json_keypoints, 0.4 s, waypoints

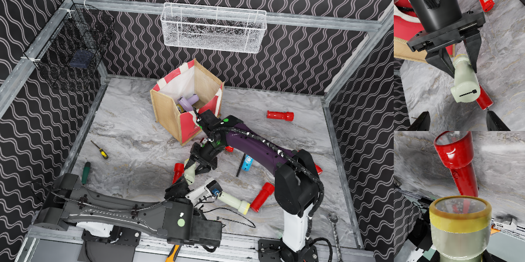R 218 56 129, -40 54 -74, -29 -84 -46, 35. L 132 57 206, 80 0 -60, -48 -60 -64, 57. Camera -85 20 884, 53 4 -85, 11 -99 2
{"right": {"points": [266.3, -8.9, 217.6, 226.0, 79.4, 141.9, 210.3, 33.1, 116.3]}, "left": {"points": [35.8, 57.2, 277.3, 113.8, 34.1, 181.1, 150.4, 80.1, 230.2]}}

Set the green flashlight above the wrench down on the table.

{"right": {"points": [264.4, -6.6, 225.0, 218.9, 73.6, 146.5, 208.9, 47.3, 131.9]}, "left": {"points": [35.8, 57.2, 278.5, 113.1, 33.3, 181.8, 150.5, 79.8, 231.2]}}
